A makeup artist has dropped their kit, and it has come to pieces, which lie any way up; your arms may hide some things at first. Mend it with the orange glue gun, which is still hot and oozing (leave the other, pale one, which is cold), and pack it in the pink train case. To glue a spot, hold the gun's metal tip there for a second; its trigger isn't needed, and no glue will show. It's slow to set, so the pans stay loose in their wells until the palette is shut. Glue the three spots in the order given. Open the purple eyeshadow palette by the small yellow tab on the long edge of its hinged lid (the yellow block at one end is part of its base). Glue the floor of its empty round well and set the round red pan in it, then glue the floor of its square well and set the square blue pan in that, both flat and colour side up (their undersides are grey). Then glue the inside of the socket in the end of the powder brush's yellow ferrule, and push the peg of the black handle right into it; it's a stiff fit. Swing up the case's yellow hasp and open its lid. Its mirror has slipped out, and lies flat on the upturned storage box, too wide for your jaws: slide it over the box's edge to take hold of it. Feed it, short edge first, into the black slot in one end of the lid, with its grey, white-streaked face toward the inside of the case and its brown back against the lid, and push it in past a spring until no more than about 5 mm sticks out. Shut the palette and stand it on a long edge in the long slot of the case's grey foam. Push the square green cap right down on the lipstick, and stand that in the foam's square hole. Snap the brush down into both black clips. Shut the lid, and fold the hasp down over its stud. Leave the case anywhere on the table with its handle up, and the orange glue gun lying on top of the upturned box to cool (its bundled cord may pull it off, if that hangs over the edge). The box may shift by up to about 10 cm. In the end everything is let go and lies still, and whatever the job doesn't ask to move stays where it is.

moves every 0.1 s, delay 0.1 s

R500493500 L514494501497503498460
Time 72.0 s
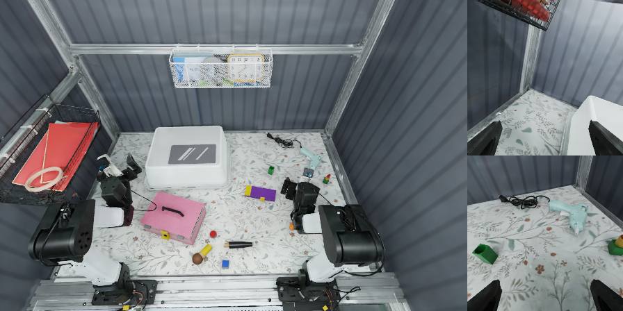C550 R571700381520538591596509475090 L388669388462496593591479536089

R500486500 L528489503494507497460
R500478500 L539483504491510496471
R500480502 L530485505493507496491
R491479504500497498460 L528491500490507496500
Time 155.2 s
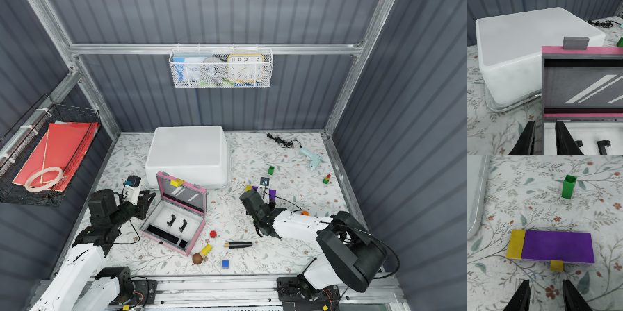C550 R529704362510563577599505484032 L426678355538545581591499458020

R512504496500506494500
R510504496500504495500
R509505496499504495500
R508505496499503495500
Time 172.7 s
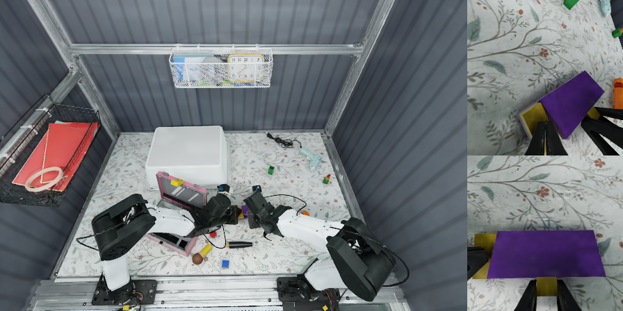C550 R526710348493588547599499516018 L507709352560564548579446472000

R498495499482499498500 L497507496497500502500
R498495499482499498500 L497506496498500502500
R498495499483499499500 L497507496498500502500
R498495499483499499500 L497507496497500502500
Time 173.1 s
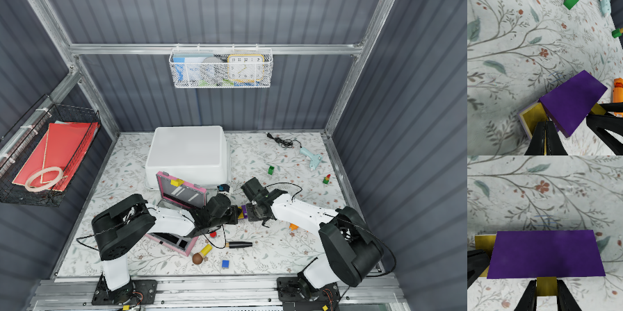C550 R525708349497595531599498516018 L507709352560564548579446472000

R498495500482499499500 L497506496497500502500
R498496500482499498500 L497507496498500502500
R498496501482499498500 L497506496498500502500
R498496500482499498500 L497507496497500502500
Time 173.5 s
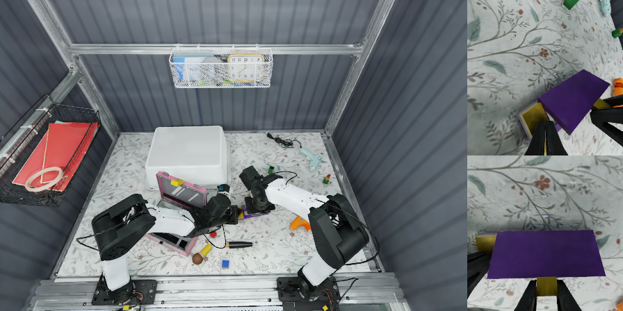C550 R525706350500599512599498517018 L507709352560564548579446472000

R498497500482499499500 L497506496497500502500
R498496502482500499500 L497506496498500502500
R497495504482500499500 L497506496498500502500
R496497512486500499500 L497507496497500502500
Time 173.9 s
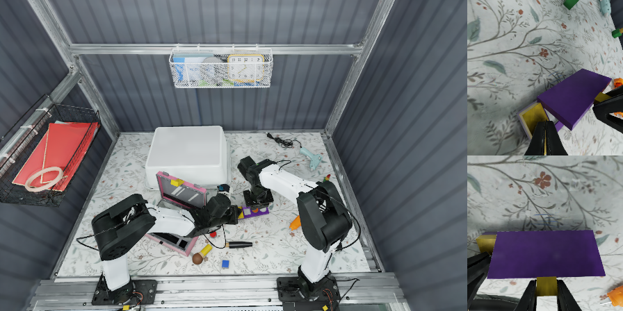C550 R525704352503600497598498517018 L507709352560564548579446472000

R495499516491500500500 L497506496497500502500
R495502516495500501500 L497507496498500502500
R497505511496500501500 L497506497498500502500
R498506507495500501500 L497506497498500502500
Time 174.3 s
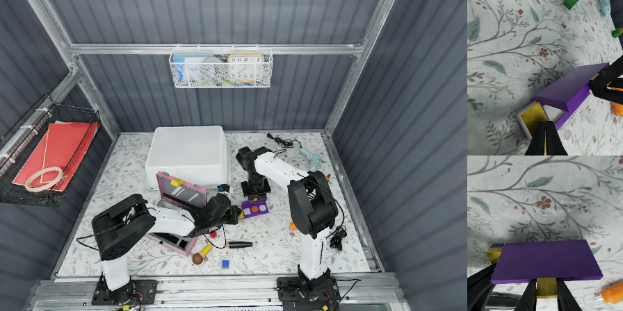C550 R523702359503600493598498517019 L508709352560564548579446472000

R498507507496500501500 L497506496498500502500
R498507507496500501500 L497506496498500502500
R499507506496500500500 L497506496498500502500
R499506504496500500500 L496506497498500502500
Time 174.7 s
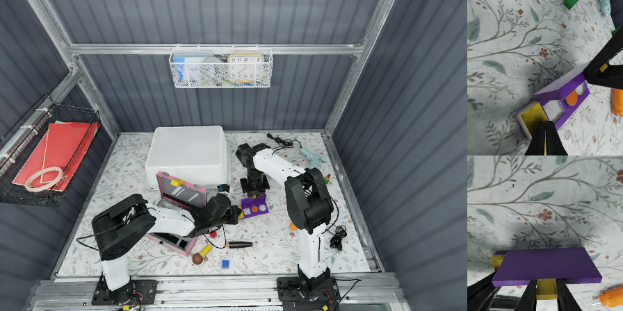C550 R522703362503600492598499517019 L508709352560564548579446472000

R499506505496500500500 L497506497498500502500
R499506504 L497506497498500502500
R500506502 L497506497498500502500
R500505501 L497506497498500502500
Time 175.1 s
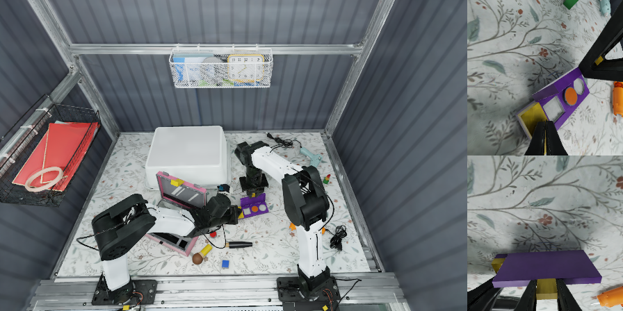C550 R522703363504599490598498517019 L508709352560564548579446472000

R500505500 L497506497498500502500
R501505500 L497506497498500502500
R501505500 L497506497498500502500
R500505500 L496506497498500502500
R500505500 L497506497498500502500
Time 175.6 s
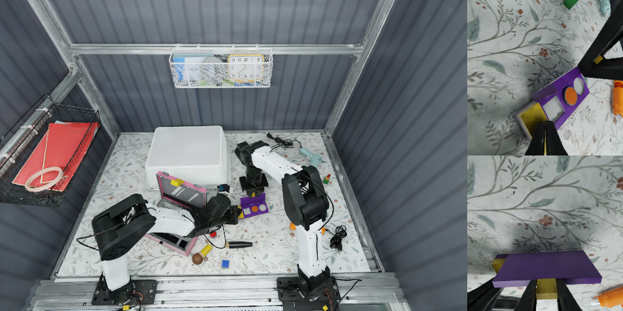C550 R522703363503599490598499517019 L508709352560564548579446472000

R501505500 L497506497498500502500
R501505499 L497506497498500502500
R501505499 L496506497498500502500
R501505499 L497506497498500502500
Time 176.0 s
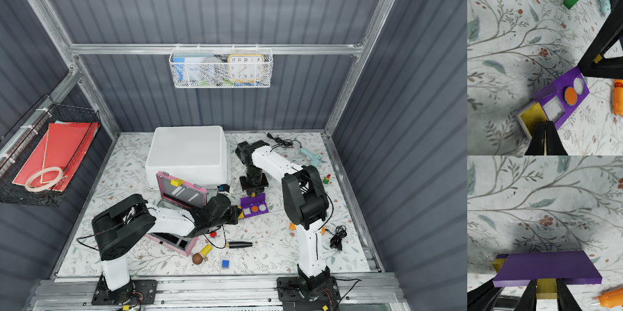C550 R522703363502599489598500517019 L508709352560564548579446472000

R501505499 L497506497498500502500
R501504499 L497506497498500502500
R501505499 L497506497498500502500
R501505499 L497506497498500502500
R501505499500500500514 L497503497498500502500
R501505499500500499514 L497499497498500502500
R503489496498500498509 L496497497498500502500
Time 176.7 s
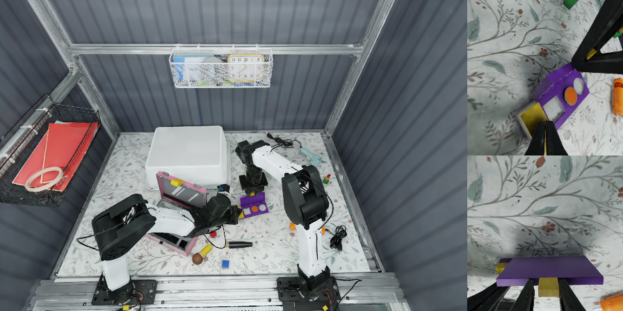C550 R520704367499600494599502517031 L508709352560564548579446472000

R507470489495500496500 L497495497498500502500
R507459489495500496500 L496494497498500502500
R506463490496500497500 L496490497
R508476485495500496500 L497486497
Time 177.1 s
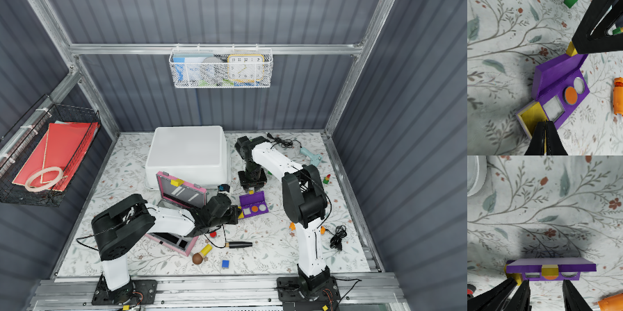C550 R519698370498600495599503517032 L507709351560565547580446473000

R510487481494500495500 L494479496
R509489483494500496500 L492474496
R507489486496500496500 L492469497
R507489487496500497500 L495469501504498497500
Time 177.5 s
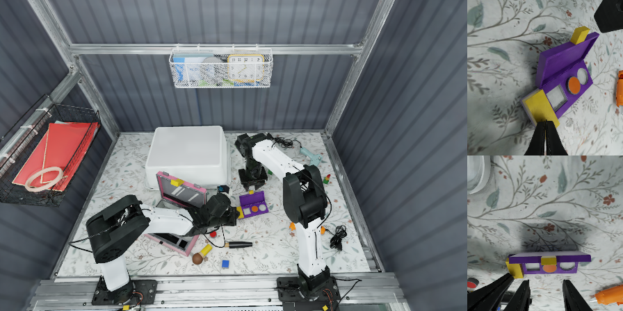C550 R520697367500600492599502517032 L503711346555573540583451475000

R505490489497500497500 L502460508507497493500
R503490492 L511447516511497488500
R502492495 L513442518513497486500
R501493498 L514441519513497485500
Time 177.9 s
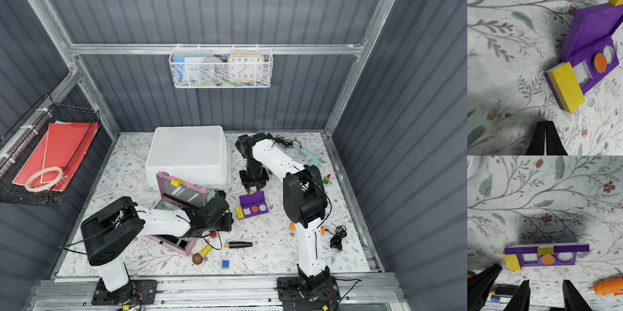C550 R521696365502599488599500517032 L499713343550579536587456477000

R501495499 L514441519514497485500
R500495501 L514441519514496485500
R500496502 L515443519514496485500
R500497502 L516446520514496485500
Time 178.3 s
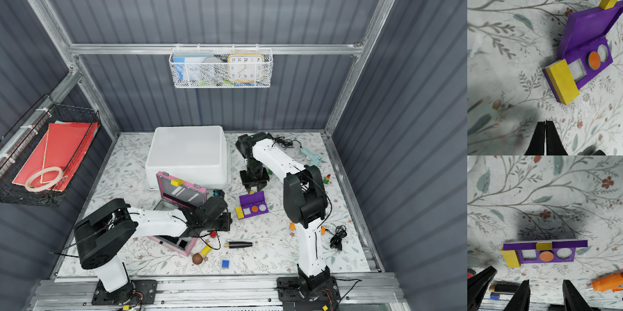C550 R522695365502599488599500517032 L498711342550579535586455477000

R500499501 L517448521513496485500
L517449522513496485500
L518449523514496485500
L519448523514496484500
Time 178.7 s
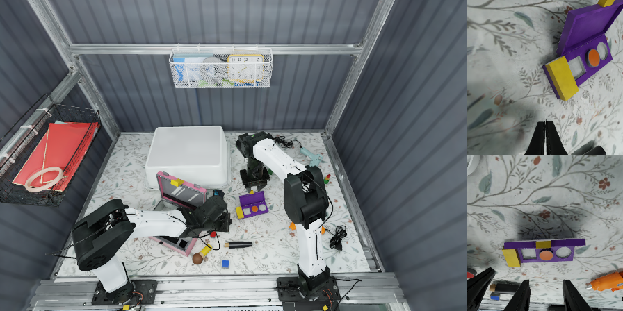C550 R522694365502599489599500516032 L497710341550579535586455477000

L518450523514496485500
L517458521512497487500
L514470517509498490500
L511480513506498493500
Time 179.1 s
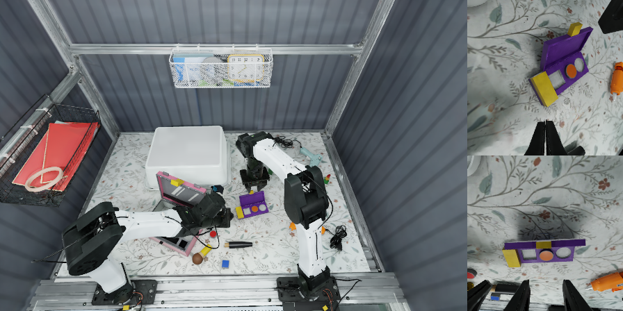C550 R522694365502599489599500516032 L500701345556571542583450474000

L508488508504499495500
L505493505502500497500
L503496503
hold
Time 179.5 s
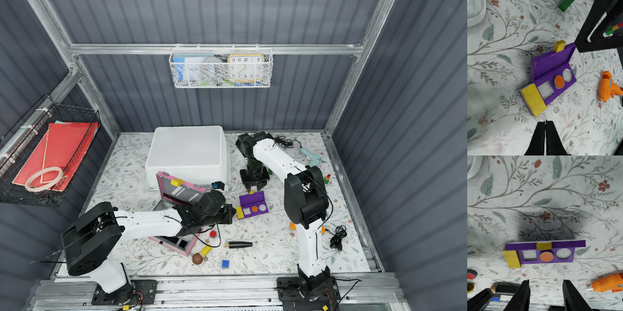C550 R522694365502599489599500516032 L502698346559567545581447473000

hold
L499502499
L499503499
L499503499
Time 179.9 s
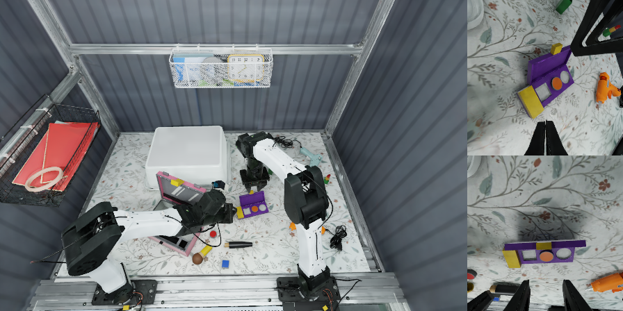C550 R522694365502599489599500516032 L503697347559567545580447473000

L499503499
L499503499
L499503499
L499503499
L499502499
L499502499
R514501501499497503511 L496498494499500505540
R529502502498495507511 L493494489497499510540
R540503503498492509506 L491489485496499513527
R544502504499490512500 L487484482496499515505
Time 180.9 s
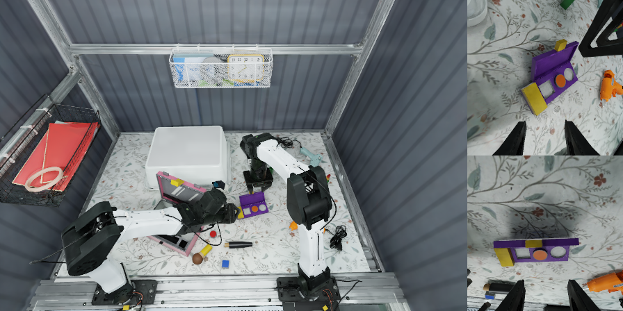C550 R530695364500599487599502517042 L502697346555571543583451474041

R539503502501487514500 L481486479496499517500
R535504499501485515500 L475490477496498519500
R534505496503484516500 L471499476496498520500
R534505495505484516500 L469504476496498520500
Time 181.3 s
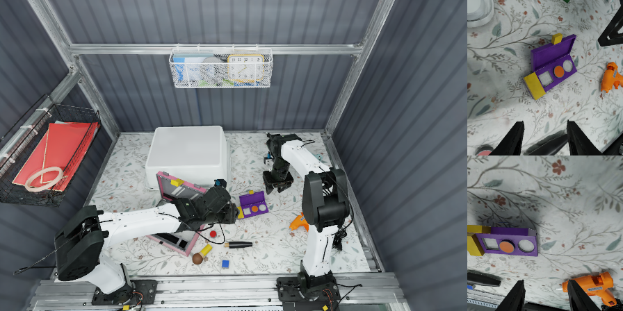C550 R545697364490599486596513523042 L499691340546579540589462475043

R534505493506484516500 L468507477496498520500
R532504492509484516500 L468511478497498520500
R532504490510483517500 L469514479498498520500
R529505489511484516500 L470516480499499519500
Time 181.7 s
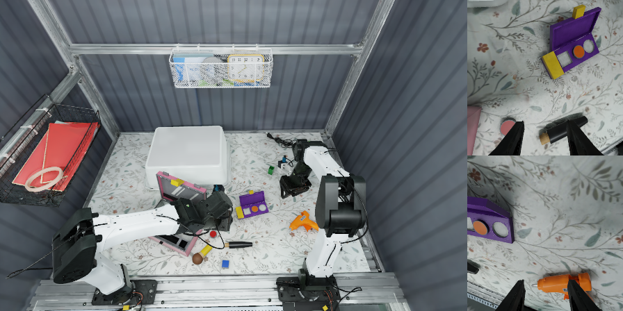C550 R559699359479597489592524532042 L492694334531588536594477475043

R528504488514483516500 L467519481500499520500
R526505485516483515500 L464523481501499521500
R521504487515484513500 L465524483501499520500
R520504486518484512500 L470521487500499517500
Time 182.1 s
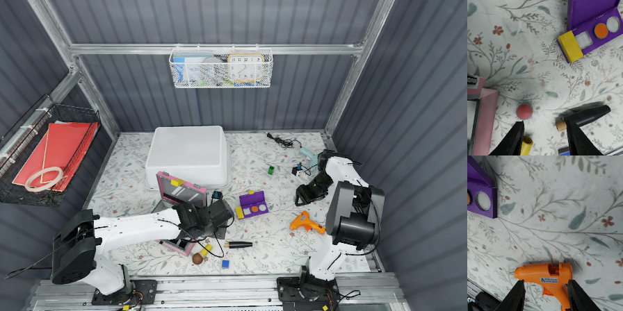C550 R571701352468595497585530543042 L486698329520591536596490473043

R520505484521484512500 L477515492500498512500
R514504486518486510500 L483511495501498509500
R514503486520486509500 L485511496501498508500
R513503487522486507500 L486511496501498507500
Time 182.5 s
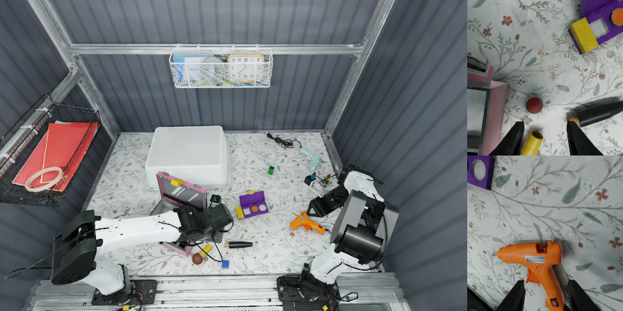C550 R579703345461592510578527556042 L484699328516592536596494474043

R508503488519488507500 L486511495500498507500
R508502489519489505500 L488509496500498506500
R505502492520489503500 L492506498500499505500
R503503490519490503500 L496503499
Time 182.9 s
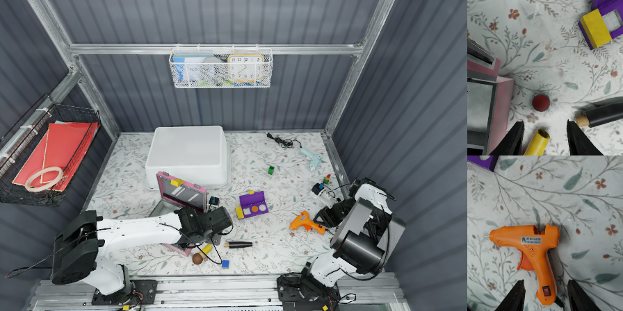C550 R583705340459589519574521564042 L481701327511592537597499475043

R502501494516492503500 L498501499
R501500498515492502500
R499500499513493502500
R499500497512494502500
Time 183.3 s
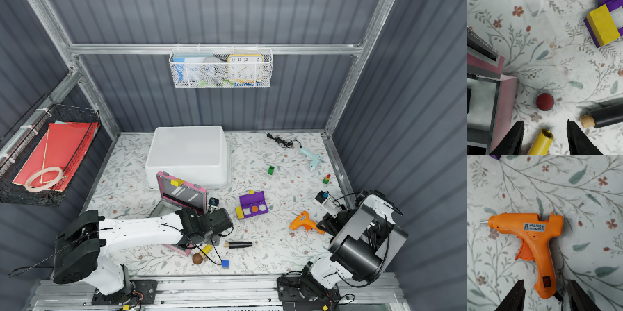C550 R585706336459587528571511570042 L480702327509593537597501475043

R499499497512495502500
R499499497512495502500
R498500497511495502500
R498499498510495502500
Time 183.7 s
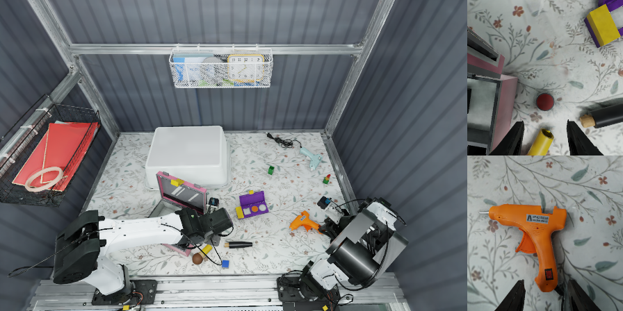C550 R586707334459585533570505572042 L480702327509593537597501475043

R497499501508496503500
R496498503506497503500
R495498504505498504500
R495498504504499504500
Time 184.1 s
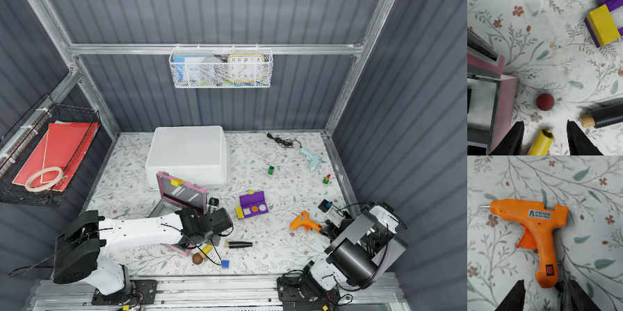C550 R587707333459584536568502574042 L480702327509593537597501475043

R495498503504499504500
R495498503503499504500
R495498502502499504500
R496499501501500503500
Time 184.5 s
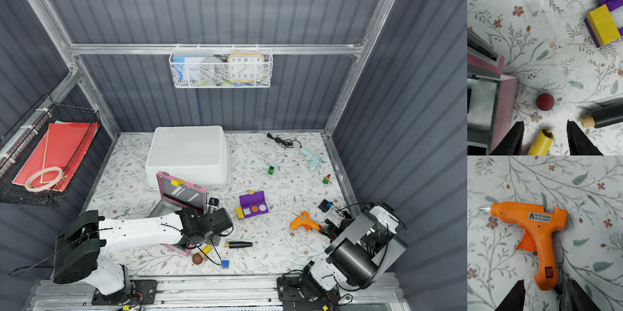C550 R586706334458583538567500574042 L480702327509593537597501475043

R497500500
R498501499
R498501499
R498501498
